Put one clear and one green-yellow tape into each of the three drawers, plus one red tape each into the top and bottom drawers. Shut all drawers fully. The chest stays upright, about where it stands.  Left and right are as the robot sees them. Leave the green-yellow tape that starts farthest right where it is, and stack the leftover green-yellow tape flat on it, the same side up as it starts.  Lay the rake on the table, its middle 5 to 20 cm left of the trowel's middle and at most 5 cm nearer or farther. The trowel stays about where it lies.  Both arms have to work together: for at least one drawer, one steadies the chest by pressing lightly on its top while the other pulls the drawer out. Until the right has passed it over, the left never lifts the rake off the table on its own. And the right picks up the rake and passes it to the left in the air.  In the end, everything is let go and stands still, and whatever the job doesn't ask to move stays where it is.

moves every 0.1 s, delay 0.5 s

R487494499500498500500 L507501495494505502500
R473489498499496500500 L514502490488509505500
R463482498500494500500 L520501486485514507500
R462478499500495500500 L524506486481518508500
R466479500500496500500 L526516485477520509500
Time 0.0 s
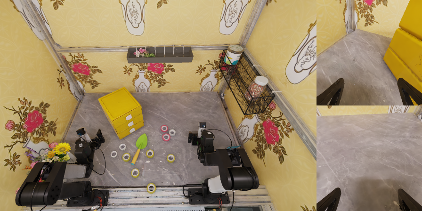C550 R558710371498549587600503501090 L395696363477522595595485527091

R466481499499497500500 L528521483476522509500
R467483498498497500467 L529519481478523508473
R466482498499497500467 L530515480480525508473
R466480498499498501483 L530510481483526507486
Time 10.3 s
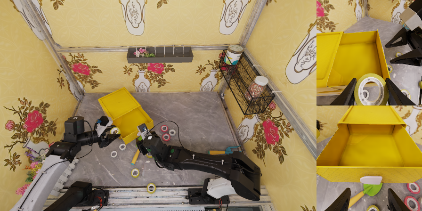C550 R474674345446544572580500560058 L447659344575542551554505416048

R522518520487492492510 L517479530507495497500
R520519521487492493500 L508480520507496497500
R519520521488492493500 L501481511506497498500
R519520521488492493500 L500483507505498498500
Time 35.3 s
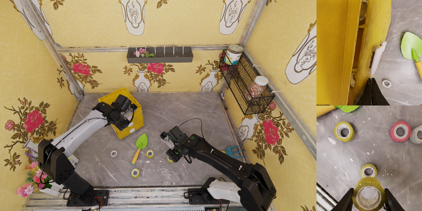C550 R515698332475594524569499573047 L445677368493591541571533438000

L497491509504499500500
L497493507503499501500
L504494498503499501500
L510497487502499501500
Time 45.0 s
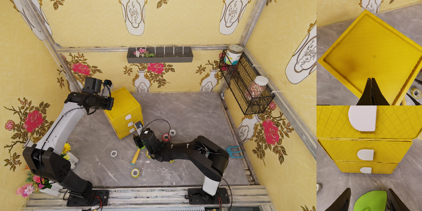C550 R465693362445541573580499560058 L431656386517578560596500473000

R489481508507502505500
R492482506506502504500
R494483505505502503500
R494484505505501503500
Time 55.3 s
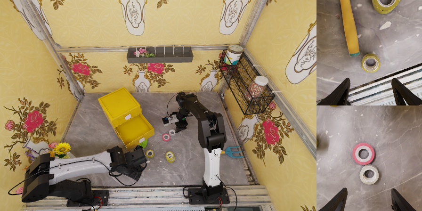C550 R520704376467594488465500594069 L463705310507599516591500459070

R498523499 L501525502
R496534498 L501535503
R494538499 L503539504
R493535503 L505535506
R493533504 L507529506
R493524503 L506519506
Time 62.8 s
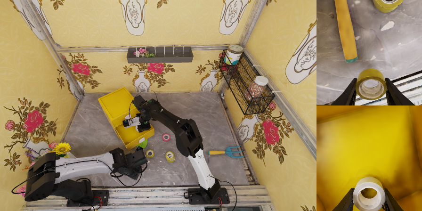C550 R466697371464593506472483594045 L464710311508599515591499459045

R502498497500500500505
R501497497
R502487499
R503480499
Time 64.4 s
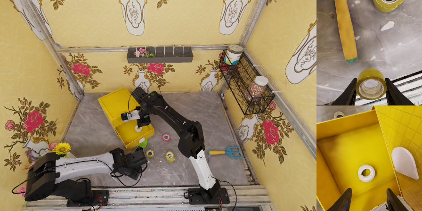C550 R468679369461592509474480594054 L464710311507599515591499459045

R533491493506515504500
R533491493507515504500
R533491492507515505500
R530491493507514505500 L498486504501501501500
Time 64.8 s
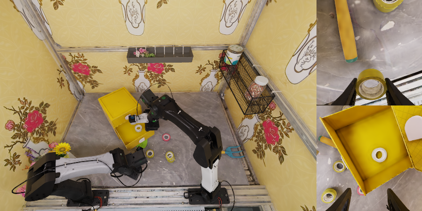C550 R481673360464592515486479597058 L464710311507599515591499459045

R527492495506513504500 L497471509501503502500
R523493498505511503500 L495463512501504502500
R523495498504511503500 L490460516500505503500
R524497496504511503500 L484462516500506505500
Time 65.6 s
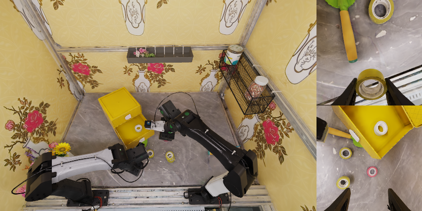C550 R501670349464588531511471595059 L466702315509598517591499459045

R525496494504510504500 L483472519498508507500
R526496493504511504500 L483474521498508507500
R523497493504510503500 L485479519498508507500
R526495492504510504500 L486487520497508506500
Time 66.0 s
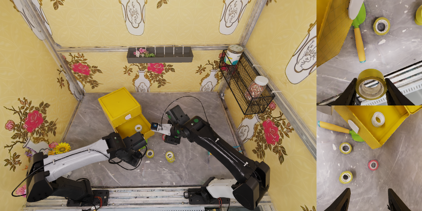C550 R508670345465586537520468593059 L465688322509598519590500456045

R530497489504511504500 L486494522497508505500
R524499493502509502500 L485498528497508503500
R514500496501506501500 L487500531497508501500
R505502502499503499500 L490501531496509499500
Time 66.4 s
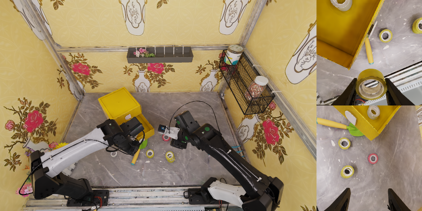C550 R516669341465583543529466589059 L463677331507598520589503454045

R503504503498503499500 L492501531496510498500
R503504503498502498500 L494504530496510496500
R503503503 L495507530496511495500
R503502503 L500520519496509495500
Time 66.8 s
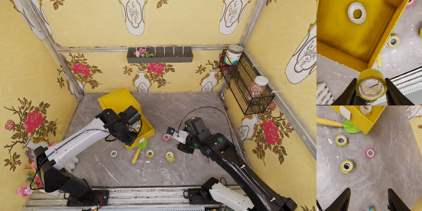C550 R523667337465579550538463585059 L459674340504598520587506452045

R502499502 L505531511498508495500
R501498501 L509540503498507496500
R500498501 L510543502499505496500
R500498501 L511537505501504496500
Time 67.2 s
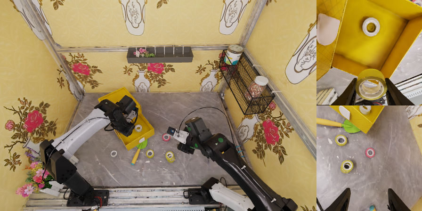C550 R524668337465580550539464585059 L454675353505598518585505448045

R500498501 L511533507501503495500
R499498501 L510528506501503496500
R499498500 L510524504500503496500
R499498500 L508517502500503496500
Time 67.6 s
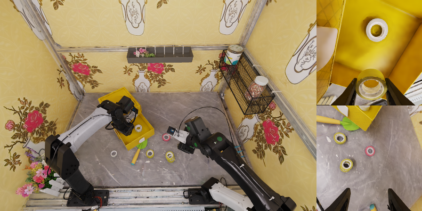C550 R524668338467580549540464585059 L452685357506599514583503445045

R499498500 L507511500499503497500
R499498500 L505507498499503497500
R499498500 L504507497498503498500
R499498500 L504507496498502498514
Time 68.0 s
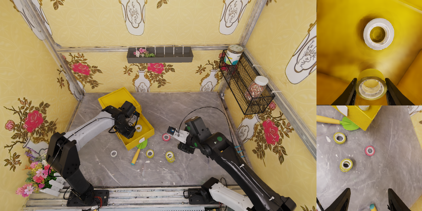C550 R525668338467580550540464584059 L453694358507599515583503444045

L503507495497502498509
L503506495497502498505
L502505496
L501496497
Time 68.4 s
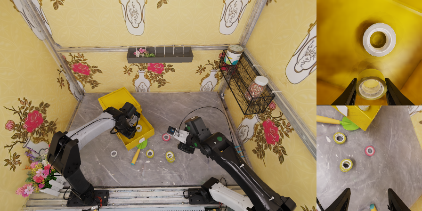C550 R525668338467580550540464584059 L454696360508598517583503444045

L499488498
L498476497
L497466497
L498468497
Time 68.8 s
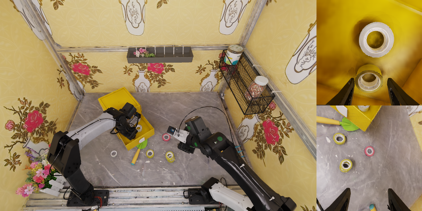C550 R525668338467580550540464584059 L455697359510598515582501443055

L496470495
L495473493
L495471494
L496472495
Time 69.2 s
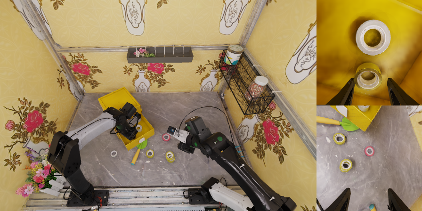C550 R525668338467580550540464584059 L455695358511599513581499442055

L496475495
L496477495
L496477496
L496476497
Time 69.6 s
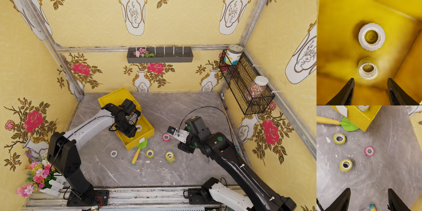C550 R525668338467580550540464584059 L455690358510599513581499442055

L496476497
L497479496
L497483497
L497485497
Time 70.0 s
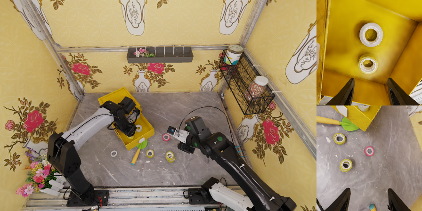C550 R525668338467580550540464584059 L455686357510599512581499442055

L497485498
L498485498503500499500
L498485499503500499500
L498486499503500499500
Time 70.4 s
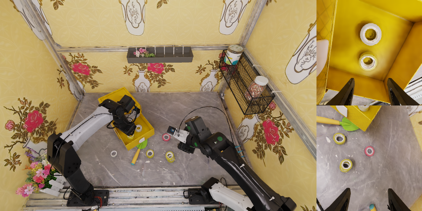C550 R525668338467580550540464584059 L455683357510599512581499442055

L498490499
L499495499
hold
L499502501
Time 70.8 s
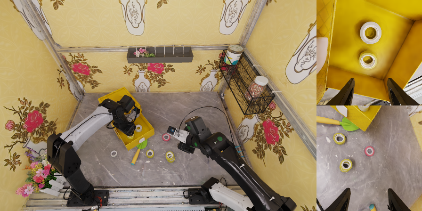C550 R525668338467580550540464584059 L454683357510599512581499442055

L499502501
L499501502
L500501501
hold
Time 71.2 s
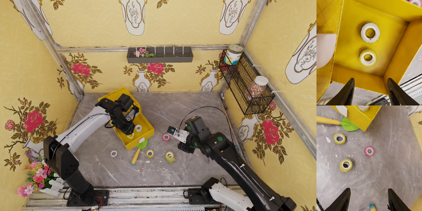C550 R525668338467580550540464584059 L454679356511598514581499442055

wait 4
L503494493506503505500
L506486486511506510500
L510484476515509514460
L509485470517509516460
L505495469517506518464
L503504470517504519484
L503511473517503521500
L503513475517503521500
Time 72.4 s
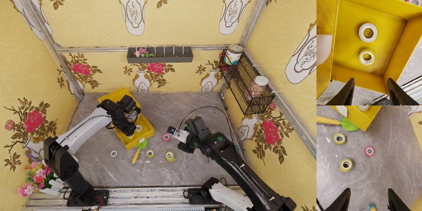C550 R525668338467580550540464584059 L457677354507598519577507437046

L503517481517502521500
L502523485516502523500
L501533494514501526500
L500538499512502528500
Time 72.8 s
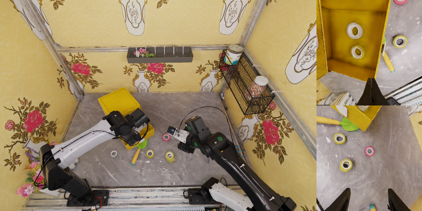C550 R525668338467580550540464584059 L463675342495594534564529429000

L496535508511502528500
L492531513509503528500
L485519519507501521500
L480509522506501513500
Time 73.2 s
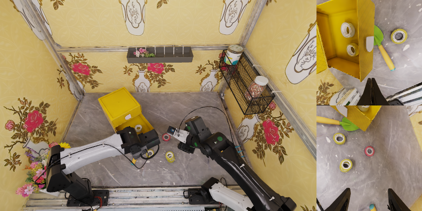C550 R525668338467580550540464584059 L468680334482586548550550429000

L479501522505501507500
L478501522504500505500
L479497524503501503500
L479495526503501502500
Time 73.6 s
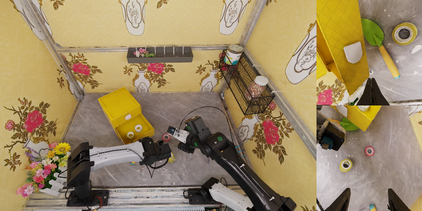C550 R525668338467580550540464584059 L470692335464576555532565431000

L475494532503502502500
L473495535504502503500
L471495538504502503500
L472495538504502503500
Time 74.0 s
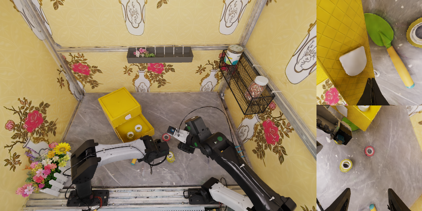C550 R525668338467580550540464584059 L466695341458572556528568432000

L472495538503502503500
L473495538503503503500
L475496535503503503500
L478496532503503502500
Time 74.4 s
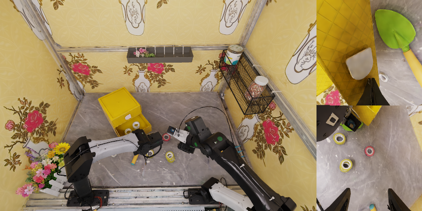C550 R525668338467580550540464584059 L459695350459572555529568433000

L482496525503502502500
L486496521503502501500
L489497516503502501500
L490498513
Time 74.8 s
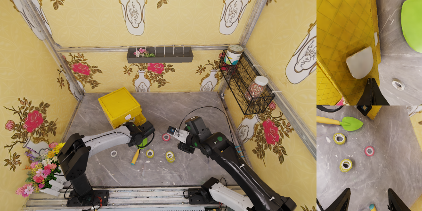C550 R525668338467580550540464584059 L451694360458572555528568433000

L492498508
L494498505
L494497504
L494497503503498499500
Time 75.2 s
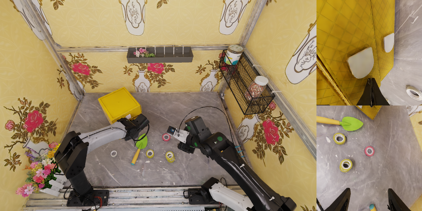C550 R525668338467580550540464584059 L445694368458571556527569433000

L494497503503498499500
L494497503503498499500
L495497503503498499500
L496498502
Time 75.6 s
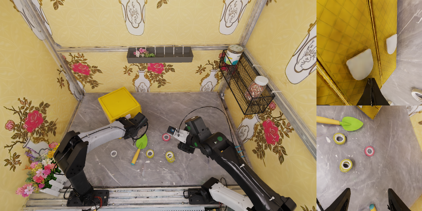C550 R525668338467580550540464584059 L444694371458571557524569432000

L504499492
L511499482
L517500473
L521501466
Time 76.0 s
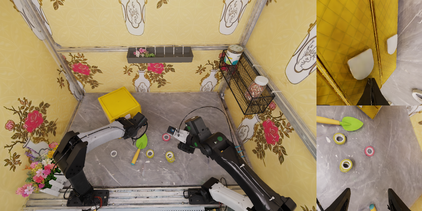C550 R525668338467580550540464584059 L444694371459571558525570433000

L526504469492502497500
L529505475487504494500
L535507484483506490500
L542512488480508488500
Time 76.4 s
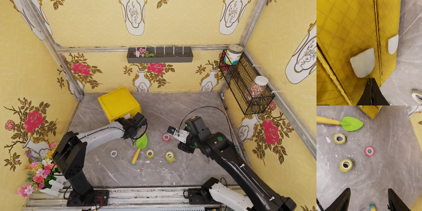C550 R525668338467580550540464584059 L444693370459569559526571435000

L545521489477510488540
L547526489476513489540
L547526489476514489540
L549524490477514489540
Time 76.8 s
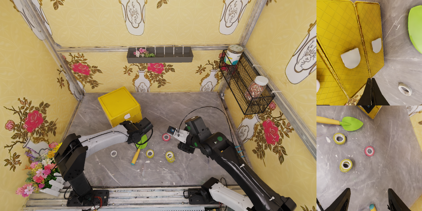C550 R525668338467580550540464584059 L452692364464573558527568432000

L549523491477514488532
L548523492478514488513
L546524491478515488500
L547523490479515488500
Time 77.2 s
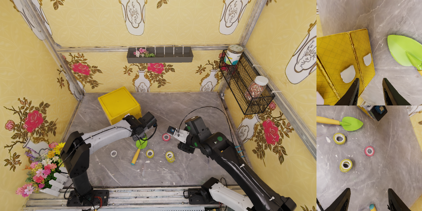C550 R525668338467580550540464584059 L464693365479584550530554422042

L548522489479515487500
L549522489479515486500
L535519487483512490500
L532519486484511491500
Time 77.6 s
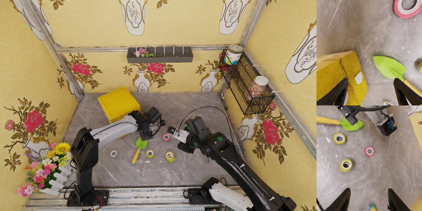C550 R525668338467580550540464584059 L476696367494591540528540413078

L530518486484511491500
L533517489485511491500
L525517488487509493500
L521518485487508495500
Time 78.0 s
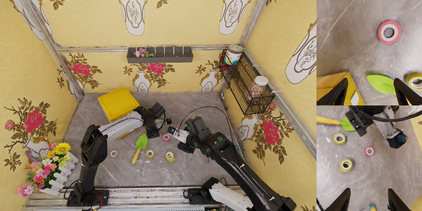C550 R525668338467580550540464584059 L489698369511595529522526406078

L519516485488508495500
L520515487489507495500
L518516487489507496500
L517516488490506496500
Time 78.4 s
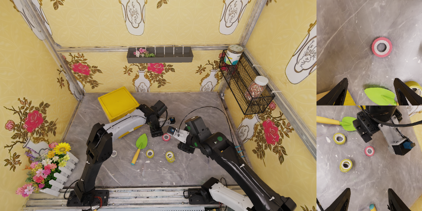C550 R525668338467580550540464584059 L498700370523595519517515403078

L517516488490506496500
L516516487490506496500
L516515488490506496500
L513514488491505497500
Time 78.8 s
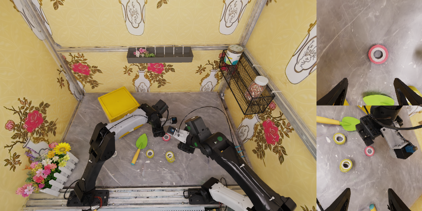C550 R525668338467580550540464584059 L502701370528595514513511401078

L510514488492505498500
L508514487492504499500
L508514487492504500500
L507514487492504500500
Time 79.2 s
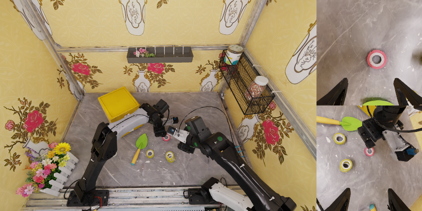C550 R525668338467580550540464584059 L504702370532594511512508401078

L507514487492504500500
L505513487493503500500
L504509490495502500500
L503502494
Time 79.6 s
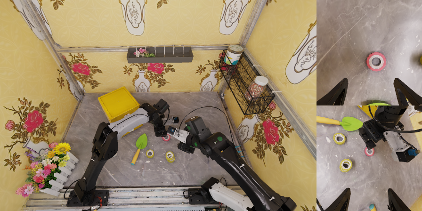C550 R525668338467580550540464584059 L506702370534594510510507401078

L502500497
hold
hold
hold
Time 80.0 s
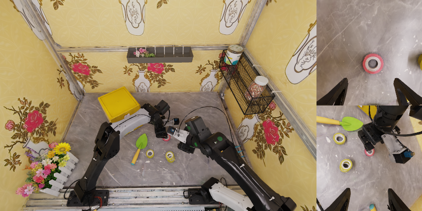C550 R525668338467580550540464584059 L507705368534594504509501400078

L503511501
L506523501
L507534502
L507542501
